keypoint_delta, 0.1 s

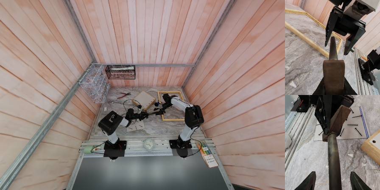R 145 754 389, -75 61 -25, -20 14 97, 54. L 54 762 366, 96 14 23, 27 -56 -78, 21. Camera 878, 1 77 63, 100 -1 0

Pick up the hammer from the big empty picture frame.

R500501501500502504502502496 L500498504494503523509494471
